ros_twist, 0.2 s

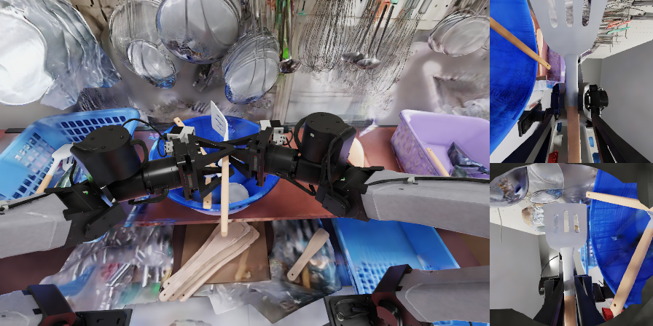R 256 4 245, 40 92 -7, -7 -5 -100, 14. L 222 1 247, 28 -96 -3, 2 -2 100, 56. Camera -69 -5 558, 67 -6 -74, -6 -100 3

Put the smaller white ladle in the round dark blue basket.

right_twist: {linear: {x: 0.000, y: 0.000, z: 0.000}, angular: {x: 0.00, y: 0.00, z: 0.00}}
right_gripper: {position: 0.000}
left_twist: {linear: {x: -0.001, y: -0.002, z: -0.003}, angular: {x: 0.00, y: 0.03, z: -0.02}}
left_gripper: {position: 0.013}
